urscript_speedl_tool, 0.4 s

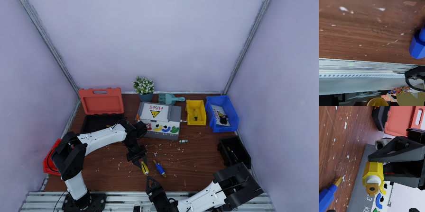R -45 763 178, -45 29 84, -24 -95 20, 67. L -89 784 262, 39 78 -50, 87 -13 47, 26. Camera 877, -1 77 64, 100 1 0

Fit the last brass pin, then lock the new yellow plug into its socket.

speedl(in_tool([-0.001, 0.000, 0.001, 0.00, 0.00, 0.00]), a=5) # right
rq_move(64) # right
speedl(in_tool([0.000, 0.000, 0.001, -0.01, -0.01, 0.01]), a=5) # left
rq_move(216) # left
